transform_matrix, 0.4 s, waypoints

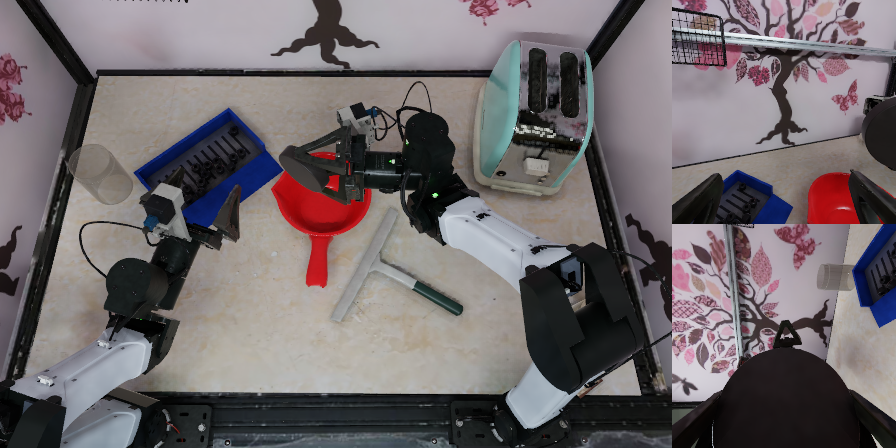R 362 33 253, 8 99 -5, 4 -6 -100, 83. L 342 187 240, 92 -34 16, -35 -94 3, 93. Camera -1 -4 875, 40 -1 -92, -1 -100 0
right matrix: 0.996 0.040 0.084 0.362 -0.081 -0.058 0.995 0.033 0.045 -0.997 -0.055 0.253; gripper: 0.083
left matrix: -0.144 -0.352 0.925 0.342 0.081 -0.936 -0.343 0.187 0.986 0.025 0.164 0.240; gripper: 0.093

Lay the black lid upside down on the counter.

right matrix: 0.996 0.039 0.084 0.362 -0.081 -0.059 0.995 0.033 0.043 -0.998 -0.056 0.253; gripper: 0.042
left matrix: -0.125 -0.593 0.796 0.284 0.135 -0.804 -0.578 0.091 0.983 0.036 0.180 0.249
